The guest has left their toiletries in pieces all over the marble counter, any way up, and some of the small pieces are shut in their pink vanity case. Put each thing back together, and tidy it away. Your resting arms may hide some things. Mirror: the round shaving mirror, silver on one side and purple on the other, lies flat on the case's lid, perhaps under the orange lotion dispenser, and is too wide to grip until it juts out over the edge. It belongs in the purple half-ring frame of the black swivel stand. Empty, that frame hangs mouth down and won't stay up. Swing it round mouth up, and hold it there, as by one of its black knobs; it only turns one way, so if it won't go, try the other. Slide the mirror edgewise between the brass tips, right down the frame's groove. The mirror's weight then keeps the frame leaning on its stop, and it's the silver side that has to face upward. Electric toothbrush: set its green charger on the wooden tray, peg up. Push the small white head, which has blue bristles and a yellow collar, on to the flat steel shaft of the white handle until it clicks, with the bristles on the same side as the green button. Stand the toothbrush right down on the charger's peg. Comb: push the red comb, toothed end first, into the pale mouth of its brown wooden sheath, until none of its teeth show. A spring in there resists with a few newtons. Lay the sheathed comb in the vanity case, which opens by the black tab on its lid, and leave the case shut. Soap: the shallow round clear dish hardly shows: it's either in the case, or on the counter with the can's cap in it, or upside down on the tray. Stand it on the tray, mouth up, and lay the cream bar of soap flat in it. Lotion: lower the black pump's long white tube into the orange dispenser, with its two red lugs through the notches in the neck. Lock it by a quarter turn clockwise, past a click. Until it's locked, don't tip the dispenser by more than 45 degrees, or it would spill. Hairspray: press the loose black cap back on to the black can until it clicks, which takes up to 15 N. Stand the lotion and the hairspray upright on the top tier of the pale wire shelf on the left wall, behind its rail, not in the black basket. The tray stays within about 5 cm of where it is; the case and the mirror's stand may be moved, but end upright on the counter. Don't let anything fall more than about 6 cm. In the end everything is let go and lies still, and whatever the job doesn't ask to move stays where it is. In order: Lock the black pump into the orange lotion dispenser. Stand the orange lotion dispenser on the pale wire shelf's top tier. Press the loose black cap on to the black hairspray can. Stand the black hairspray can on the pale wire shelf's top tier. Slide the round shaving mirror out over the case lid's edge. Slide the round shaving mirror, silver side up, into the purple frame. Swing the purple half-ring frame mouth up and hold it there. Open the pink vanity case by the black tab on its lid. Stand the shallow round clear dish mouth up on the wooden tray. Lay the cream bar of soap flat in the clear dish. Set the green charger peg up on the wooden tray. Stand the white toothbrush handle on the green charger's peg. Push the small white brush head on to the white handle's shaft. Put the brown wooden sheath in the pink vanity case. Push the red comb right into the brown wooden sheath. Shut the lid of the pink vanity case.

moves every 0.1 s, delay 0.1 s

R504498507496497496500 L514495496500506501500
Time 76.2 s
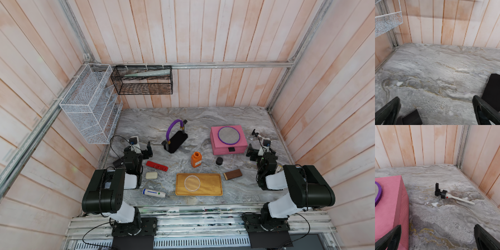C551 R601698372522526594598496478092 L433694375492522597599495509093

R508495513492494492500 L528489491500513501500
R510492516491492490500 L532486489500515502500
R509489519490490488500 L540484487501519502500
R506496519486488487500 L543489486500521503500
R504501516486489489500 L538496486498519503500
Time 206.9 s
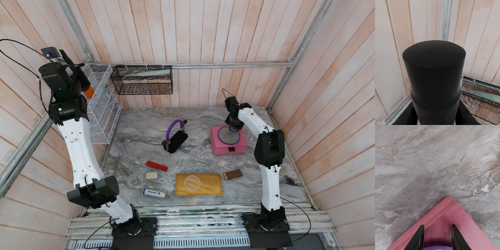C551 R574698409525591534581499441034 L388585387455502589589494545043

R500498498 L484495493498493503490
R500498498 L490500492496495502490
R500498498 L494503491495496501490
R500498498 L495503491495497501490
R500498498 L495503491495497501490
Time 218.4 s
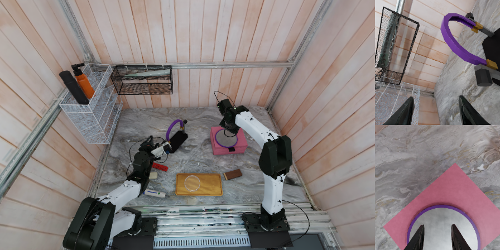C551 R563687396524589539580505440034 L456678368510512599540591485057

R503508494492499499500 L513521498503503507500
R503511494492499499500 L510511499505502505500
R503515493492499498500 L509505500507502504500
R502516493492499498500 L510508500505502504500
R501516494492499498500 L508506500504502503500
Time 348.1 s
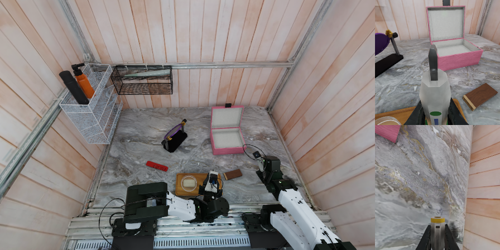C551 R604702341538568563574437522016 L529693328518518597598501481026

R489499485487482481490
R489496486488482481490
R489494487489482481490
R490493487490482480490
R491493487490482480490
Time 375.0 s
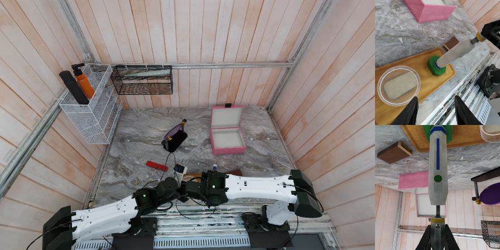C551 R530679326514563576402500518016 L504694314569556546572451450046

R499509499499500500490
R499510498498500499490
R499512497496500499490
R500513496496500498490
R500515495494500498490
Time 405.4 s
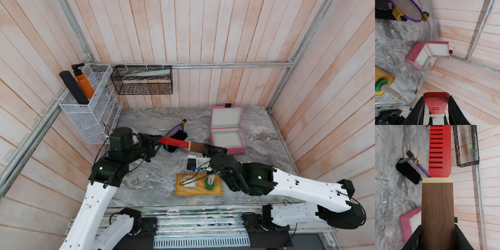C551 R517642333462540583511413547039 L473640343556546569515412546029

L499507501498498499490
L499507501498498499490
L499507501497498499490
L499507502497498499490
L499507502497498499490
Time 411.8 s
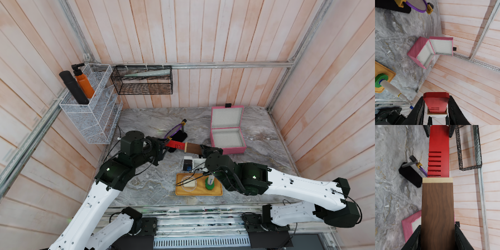C551 R513644333459541582510413549039 L480643341556548568515414549029

R478489499500496506490 L523491491501509494490
R478489499500496506490 L525491490500509494490
R478488499500496507490 L526490490500510494490
R477488498499495507490 L527490489500510494490
R476488497499495507490 L527489488501511494490
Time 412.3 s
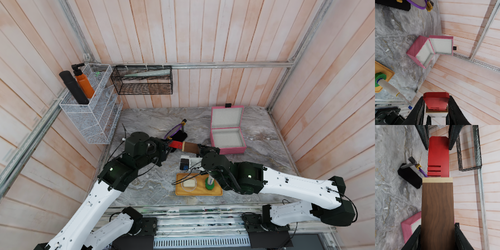C551 R510644334460541582511413548039 L483643340555548568514414549029

R475487497499494508490 L528488487501511494490
R475488497499494508490 L528489487501511494490
R475488496499494508490 L529489487500512493490
R476487496499494508490 L526488487501512493490
R478487495499494508490 L523488488501512494490
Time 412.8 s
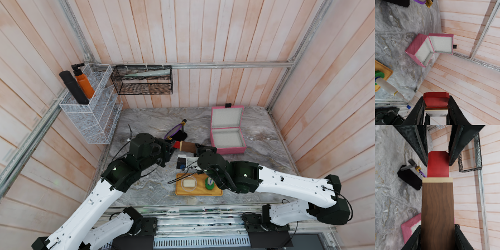C551 R508644335461541582511413548039 L486643340555548568514414549029

R484489496500495506490 L518490491501509495490
R488490498500496505490 L514491494501507496490
R491491498500497504490 L511492496501505497490
R491491498500497504490 L511492496501505497490
R493492499500498503490 L509492497501504498490
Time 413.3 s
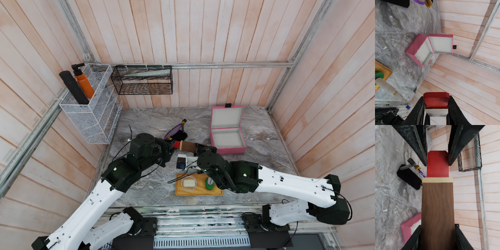C551 R508644335461541583511413548039 L486643340555548569513414549029

R496493500500499502490 L507493498502503498490
R499494501500500501490 L505493499502502498490
R500494501501501500490 L504493499
R500494501 L502494500502501499490
R500494501 L501494501502500500490
R500494501 L501494501
R500494501 L501494501
R500494501 L502494501
R500495501 L501495500
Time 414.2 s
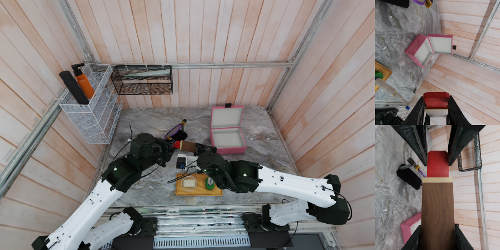C551 R508643335462541583511413548039 L487643340555548569513414549029

R500496500 L501496500
R499497500 L501496500
R499497500 L501496500
R499497500 L501496500
R499497500 L501496500
R499497500 L501497500
R499497500 L501497500
R499497500 L501497500
R499498500 L501497499
R499498500 L501497499
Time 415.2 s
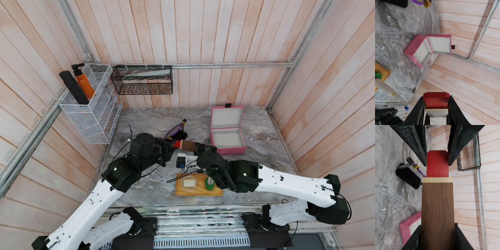C551 R508643336462541583511413547039 L487642340555547569513413548029

L501498499
hold
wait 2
L501499499500501500522
L500499499500501500522
L500500500500500500519
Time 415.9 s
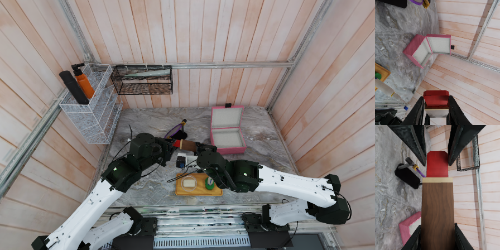C551 R508642336462540583511412547039 L487642340554547570513413548040

hold
R501502499
R501502499
R501502499 L491493491
R501502500 L484487481
R501502500 L479483475
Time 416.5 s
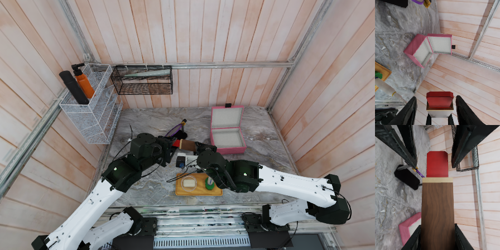C551 R508642336462540583512412547039 L487642339555547569513414549050

R501502500 L478481474
R510511508495498500490 L483490481
R519519516490497500490 L489499487
R527527522486496501490 L492503491498500502500
R525523516488496500490 L495502494
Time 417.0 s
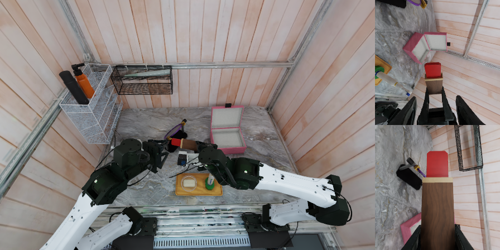C551 R510644339461543581512415551039 L481635331555544571511412546050

R522525511487493500490 L496500496
R521529510486491500490 L497499498
R526536514484490499490 L497498499
R522530510487492499490 L497498499
R518528507486490500490 L498498499
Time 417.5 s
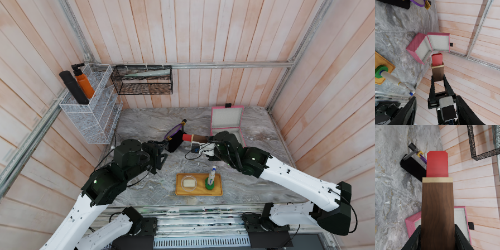C551 R521652350460554574514424563039 L480636330555546570513413548050

R519529506485489500490 L498498499
R524533510483489500490 L498498499
R521532506485491499490 L497497499
R517535503484490499490 L497497499
R516540504482489499490 L498497498
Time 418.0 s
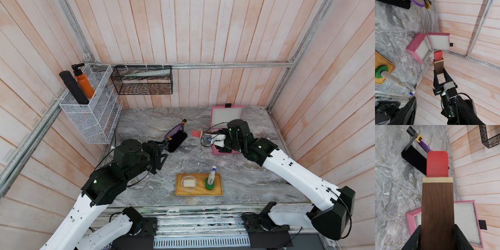C551 R531657359455561565514433573039 L480636330555546570513413548050

R521543508480489499490 L498498498
R519536505482491499490 L498498498
R516531503483489501490 L498498499
R516525504484489502490 L498498499
R520526508482489503490 L498498499
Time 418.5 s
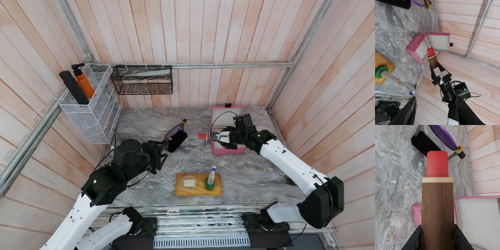C551 R540669366453572551509447584039 L480636330555546570513413548050

R518524504484491502490 L497498499
R516526501483490503490 L497498499
R517526500482490504490 L497498499
R520528504480490505490 L499498498
R518525499482492504490 L499498499
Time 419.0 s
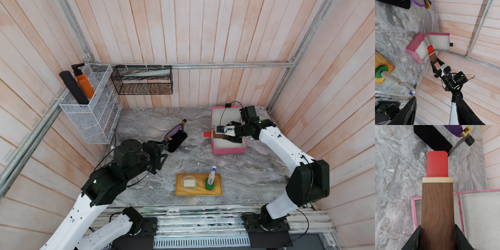C551 R549677376450578538505459591039 L480636330555546570513413548050

R517525496481491504490 L499499499
R517524495479491505490 L498498499
R520526500478491506490 L498498499
R518525493479493506490 L498499499
R518527489478493506490 L499499499
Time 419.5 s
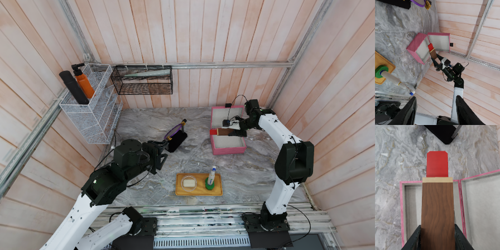C551 R559685387449582524501472596039 L480636330555546570513413548050

R515523488478493506490
R513521491479493507490
R512521487478494507490
R509516480480495507490
R503514476482496507490
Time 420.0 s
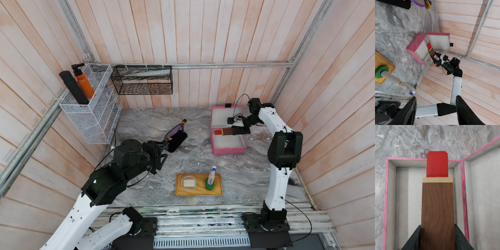C551 R567694394448585511496484599039 L480636330555546570513413548050

R497512473485497507490
R495512474486498507490
R495513476487499507490
R496516476487499507490
R496518476486499507490
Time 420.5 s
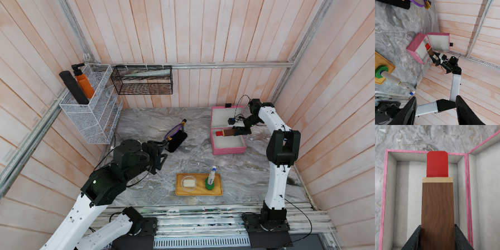C551 R568697394448585508494487599039 L480636330555546570513413547050

R496519477487500507490
R496518478487500507490
R496514478487500507490
R496509478488500507490
R496507478488500507490
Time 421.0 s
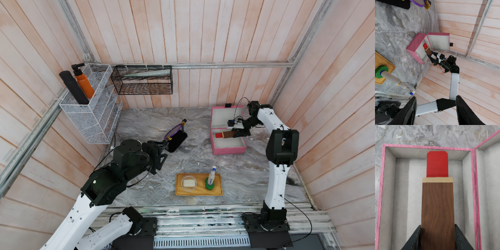C551 R568701394448585506493489599039 L480636330555546570513413547050

R496506478488500507490
R496506477488500507490
R496506477488500507490
R496506477488500507490
R496506477488500507490
R497506477488500507490
R497506480489500506490
R497504483491500504490
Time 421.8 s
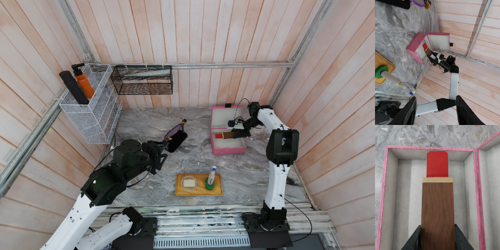C551 R568701393446584504494491599039 L480636330555546570513413547050

R497503484492500503490
R497502485492500503490
R497502485492500503490
R497501486493500503490
R497501486493500503490
R497501486493500502490
R498501486493500502490
R498501487493500502490
R498501487493500502490
R498501487493500502490
R497501487493500502490
R497501487493500502490
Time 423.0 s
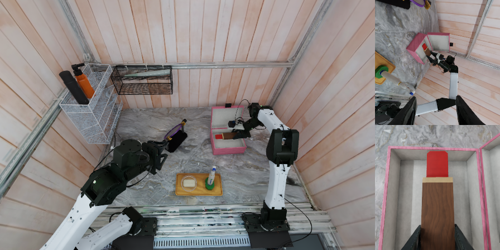C551 R568702392445583503494493600039 L480636330555546570513413547050

R498501488494500502490
R498501489494500502490
R498501489494500502490
R498501489494500502490
R498501490495500502490
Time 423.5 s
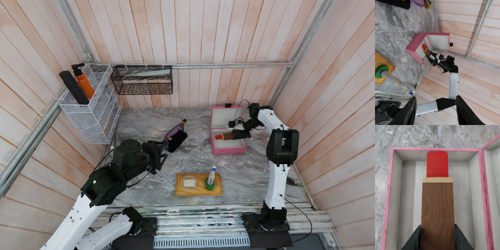C551 R568702391444583502494494600039 L480636330555546570513413547050

R498501490495500502490
R499502492495500501490
R499501492496500501490
R499501493496500501490
R499501494497500501490
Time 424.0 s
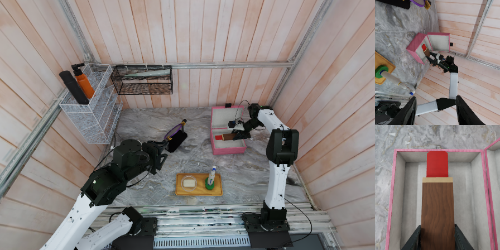C551 R567702390444583500494496600039 L480636330555546570513413547050

R499501494497500501490
R499501494497500501490
R499501494497500501490
R499501494497500501490
R499501494497500501490
R500501496
R500500498
hold
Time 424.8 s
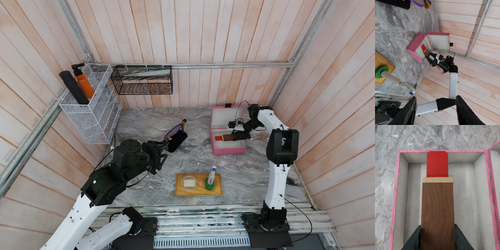C551 R567702389443582498494498600039 L480636330555546570513413547050

hold
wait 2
R501510501
R501517501
R501521502
R501521503
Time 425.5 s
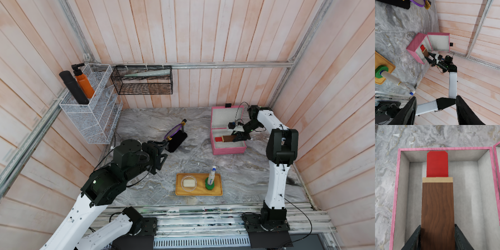C551 R567705388443582496494500600039 L480636330555546570513413547050

R501517506
R501513506503499500490
R501511506503499500490
R500510505
R500510504
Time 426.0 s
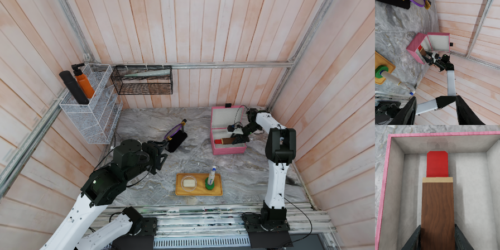C551 R568711388443582496493500600039 L480636330555546570513413547050

R500510503
R500508503
R500505503
R500503503
R500502502
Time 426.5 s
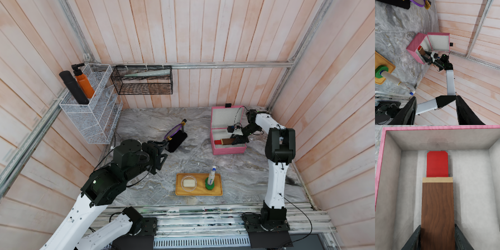C551 R567712389442582496493500600039 L480636330555546570513413547050

R500501502
R500502502
R500502502
R500502502
R500502502
R500502502
R500502502
R500501501
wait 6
R501502501
R502502500
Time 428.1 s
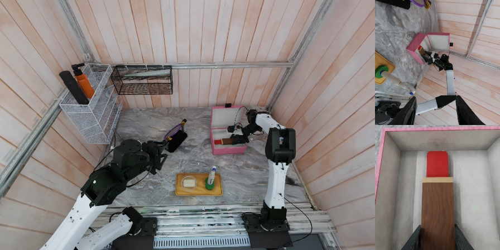C551 R567712389441581497494499600039 L480636330555546570513413547050

R502502500
R502500500
R502498500500500500490
R502498500500500500514
R502498500500500500514
R500498501500500500513
R500497500
R500497500
R500497500
R509485500
R518473500500500499500
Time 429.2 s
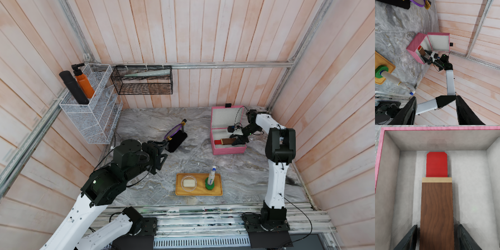C551 R568712389441581497493498600051 L480636330555546570513413547050

R524462502500503498500
R526456502500506498500
R515461500499513499500
R504465501499518500500
R497465503501523501500
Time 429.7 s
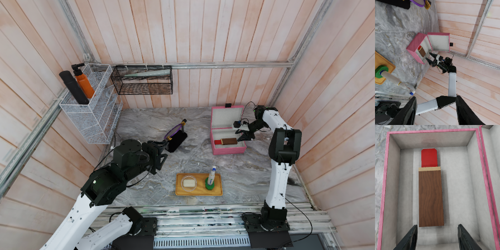C551 R575704391441581502501498600051 L480636330555546570513413547050

R495464510503527502500
R493465516505528502500
R491465520506529503500
R490466522506529503500
R491465522506530503500
